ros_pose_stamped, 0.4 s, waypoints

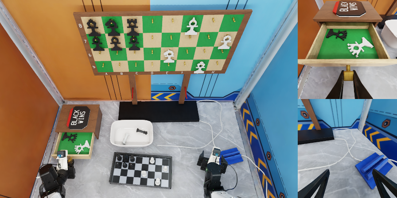R 371 -337 80, 87 -29 -39, -29 -96 6, 94. L 329 403 79, 81 0 -59, 0 -100 0, 21. Camera 4 -18 1129, 57 1 -82, 1 -100 -1
right_pose: {position: {x: 0.3711, y: -0.3374, z: 0.0802}, orientation: {x: 0.827, y: -0.105, z: 0.541, w: 0.106}}
right_gripper: {position: 0.0942}
left_pose: {position: {x: 0.3290, y: 0.4026, z: 0.0785}, orientation: {x: 0.892, y: 0.003, z: 0.453, w: 0.001}}
left_gripper: {position: 0.0209}

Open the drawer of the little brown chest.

right_pose: {position: {x: 0.3712, y: -0.3374, z: 0.0803}, orientation: {x: 0.827, y: -0.105, z: 0.541, w: 0.106}}
left_pose: {position: {x: 0.3290, y: 0.4026, z: 0.0785}, orientation: {x: 0.891, y: 0.003, z: 0.454, w: 0.002}}
left_gripper: {position: 0.0397}
